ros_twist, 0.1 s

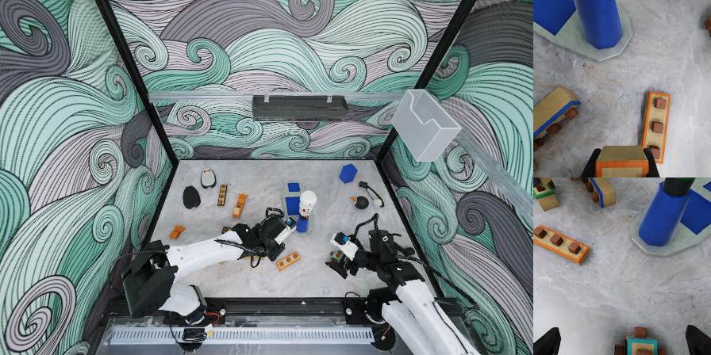R 176 -187 85, 46 61 -64, 82 -58 4, 95. L 199 19 99, 34 -40 -85, -77 -63 -1, 31. Camera -138 68 869, 66 -1 -75, 0 -100 0

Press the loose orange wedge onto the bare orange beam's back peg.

right_twist: {linear: {x: -0.012, y: 0.008, z: 0.006}, angular: {x: 0.00, y: 0.00, z: 0.04}}
right_gripper: {position: 0.095}
left_twist: {linear: {x: -0.065, y: -0.020, z: -0.021}, angular: {x: -0.01, y: -0.01, z: -0.25}}
left_gripper: {position: 0.000}
